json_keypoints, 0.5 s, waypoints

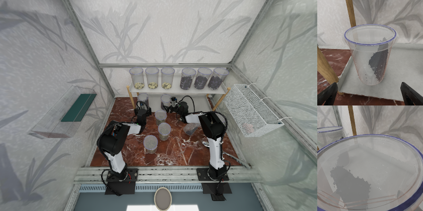R 534 -23 120, 70 69 -15, 70 -72 -4, 85. L 479 195 137, 97 9 -23, 9 -100 -1, 93. Camera -53 61 802, 64 0 -77, -1 -100 0
{"right": {"points": [449.9, -105.8, 138.3, 497.7, 15.1, 122.4, 571.1, -60.2, 118.6]}, "left": {"points": [362.4, 184.2, 164.0, 483.8, 138.4, 136.5, 473.8, 251.0, 137.2]}}

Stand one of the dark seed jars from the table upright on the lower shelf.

{"right": {"points": [496.3, -59.7, 140.8, 523.2, 58.8, 114.9, 579.5, 27.4, 110.4]}, "left": {"points": [317.3, 239.4, 176.3, 436.4, 190.6, 144.0, 429.3, 303.9, 146.0]}}
